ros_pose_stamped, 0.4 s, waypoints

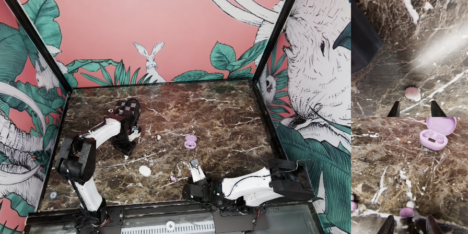R 144 -109 43, 73 20 -65, 28 -96 1, 36. L 280 205 41, -8 5 -100, -59 -81 1, 37. Camera -166 -9 986, 56 -4 -83, -7 -100 -1
right_pose: {position: {x: 0.1437, y: -0.1095, z: 0.0429}, orientation: {x: -0.899, y: -0.131, z: -0.413, w: 0.053}}
right_gripper: {position: 0.0362}
left_pose: {position: {x: 0.2796, y: 0.2048, z: 0.0415}, orientation: {x: -0.950, y: 0.309, z: 0.045, w: 0.011}}
left_gripper: {position: 0.0366}

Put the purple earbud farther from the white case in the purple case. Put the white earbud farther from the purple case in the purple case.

right_pose: {position: {x: 0.1479, y: -0.1049, z: 0.0318}, orientation: {x: -0.900, y: -0.134, z: -0.412, w: 0.051}}
right_gripper: {position: 0.0355}
left_pose: {position: {x: 0.2807, y: 0.2069, z: 0.0308}, orientation: {x: -0.954, y: 0.295, z: 0.045, w: 0.010}}
left_gripper: {position: 0.0358}
